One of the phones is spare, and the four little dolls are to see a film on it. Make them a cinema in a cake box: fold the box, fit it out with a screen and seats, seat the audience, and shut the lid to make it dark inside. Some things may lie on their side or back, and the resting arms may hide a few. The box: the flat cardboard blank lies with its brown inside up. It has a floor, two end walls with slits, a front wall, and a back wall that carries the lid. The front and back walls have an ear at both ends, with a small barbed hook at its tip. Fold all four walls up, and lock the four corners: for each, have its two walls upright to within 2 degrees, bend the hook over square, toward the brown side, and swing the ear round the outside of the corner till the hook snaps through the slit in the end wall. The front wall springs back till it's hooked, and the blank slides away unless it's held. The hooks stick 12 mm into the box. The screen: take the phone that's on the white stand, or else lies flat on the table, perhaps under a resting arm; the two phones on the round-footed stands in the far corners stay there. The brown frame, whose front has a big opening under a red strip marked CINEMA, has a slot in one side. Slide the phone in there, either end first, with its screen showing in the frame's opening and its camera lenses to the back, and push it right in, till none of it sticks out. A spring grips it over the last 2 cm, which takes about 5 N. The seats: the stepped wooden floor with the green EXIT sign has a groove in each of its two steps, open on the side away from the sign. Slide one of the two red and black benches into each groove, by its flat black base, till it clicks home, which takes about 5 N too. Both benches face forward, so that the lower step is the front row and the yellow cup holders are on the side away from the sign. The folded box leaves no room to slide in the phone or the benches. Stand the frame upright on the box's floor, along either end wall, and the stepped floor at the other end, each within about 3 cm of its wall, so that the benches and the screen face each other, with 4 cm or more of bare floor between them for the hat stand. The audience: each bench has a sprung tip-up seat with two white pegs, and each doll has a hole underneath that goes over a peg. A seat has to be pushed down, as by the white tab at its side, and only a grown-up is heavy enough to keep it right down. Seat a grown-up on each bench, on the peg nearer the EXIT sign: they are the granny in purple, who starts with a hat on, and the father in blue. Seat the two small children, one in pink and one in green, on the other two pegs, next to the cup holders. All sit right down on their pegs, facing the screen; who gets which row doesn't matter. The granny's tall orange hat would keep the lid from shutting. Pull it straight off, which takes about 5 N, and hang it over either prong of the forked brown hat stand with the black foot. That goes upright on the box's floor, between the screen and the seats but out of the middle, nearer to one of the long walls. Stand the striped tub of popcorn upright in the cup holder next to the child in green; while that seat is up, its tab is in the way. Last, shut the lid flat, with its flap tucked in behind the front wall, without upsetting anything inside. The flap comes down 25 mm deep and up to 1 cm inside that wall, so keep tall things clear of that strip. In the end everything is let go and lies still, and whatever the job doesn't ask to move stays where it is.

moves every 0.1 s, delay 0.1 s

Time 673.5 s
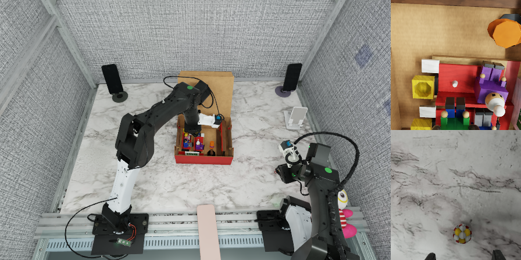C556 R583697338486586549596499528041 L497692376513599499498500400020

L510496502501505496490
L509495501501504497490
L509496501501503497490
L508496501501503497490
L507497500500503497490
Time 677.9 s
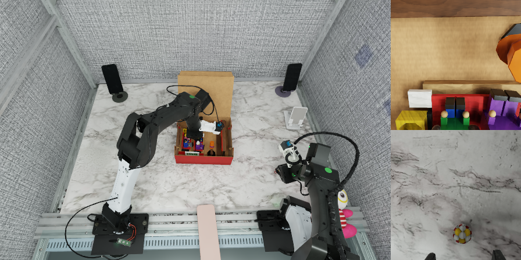C556 R583697338486586549596499528041 L499702376517599499493500400020

L500501500500500500505
hold
L500501500500500500495
hold
hold
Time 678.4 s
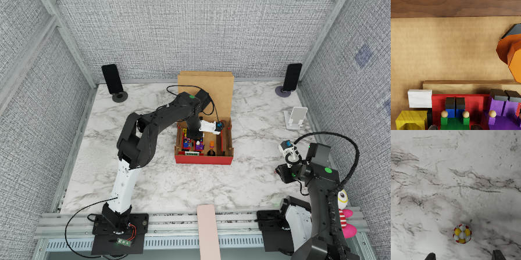C556 R583697338486586549596499528041 L499703376517599499493500400025

hold
L500487500
L500472500
L499459500
L500451501
L498464497
L496478494
L495490493498500502500
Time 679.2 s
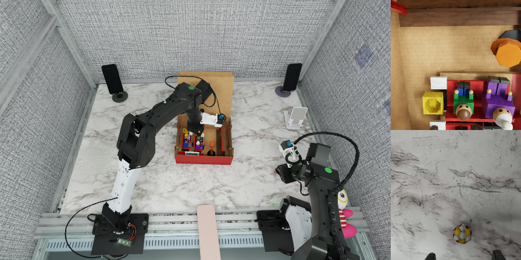C556 R583697338486586549596499528041 L501691377518598501493502400025

L496492495
L498491498
L499491500
L500491501
L500493502
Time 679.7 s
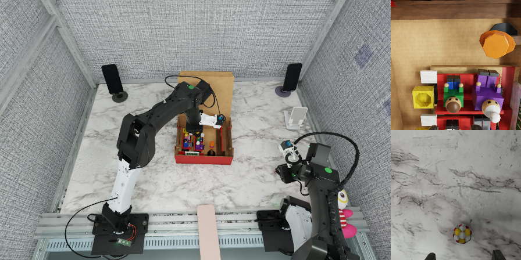C556 R583697338486586549596499528041 L499690376516599498493499400025

L500495501
L500495501
L500495501
L500495501
L500495501
L500495501
L500496501
L500498501
hold
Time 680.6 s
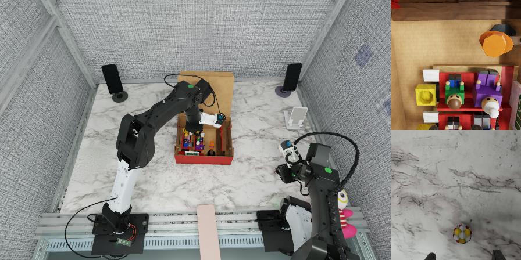C556 R583697338486586549596499528041 L499689376517599499493500400025

hold
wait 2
R499510503 L498487496501499498500
R498520506 L496473491503497496500
R498520505 L496473490503497496500
R500520506 L491474480504495493500
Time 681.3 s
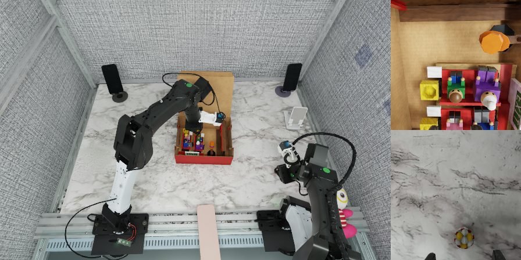C556 R583700338485586548595500530041 L499684375519598503494504400025

R502515510502502498500 L488482473505493491500
R503514509502502498500 L489492474503493491500
R503511507 L494489477506492487495
R504507506502502499500 L496491477508491484495
R503505505 L497498479506492486494
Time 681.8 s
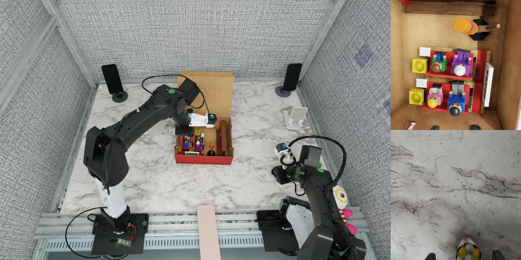C556 R582706340485586548595500530041 L491675363528595513503513401021

R502504502 L497497478507492484494
R502504501 L499498479509492482494
R501503500 L498503479506493485494
R501504500 L498502479507493483494
R501504499 L499504479508492481495
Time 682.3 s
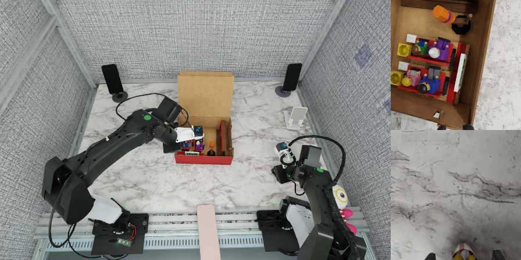C556 R583706341485586549595499530041 L484673351540589524514520403011

R501503500 L498508480506494484495
L499509481506494483495
L502509486507494483495
L500515484505494484500
R500501499499500500495 L502513488505495485500
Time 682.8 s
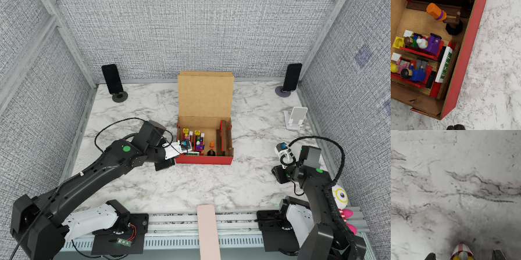C556 R583707341486586549596499529041 L479677340551579535525525406000

R500501499499500500495 L504509495505496486500
R500500499499500500494 L505509497504497488507
R500500500500500500494 L506508498503498490500
R500500500500500500495 L507507499502499491500
L506506499502499492500
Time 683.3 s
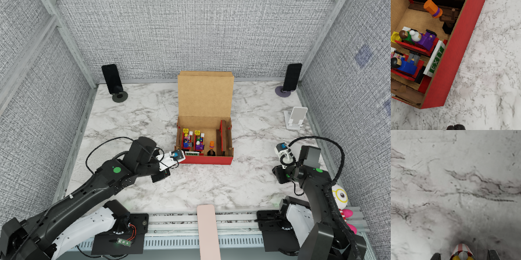C556 R583707341486586549596499528031 L476682335558570541533526409000

L505506499502499493500
L505507498502499493500
L505507499501499493500
L505506501501499495500
L506503503500500496500
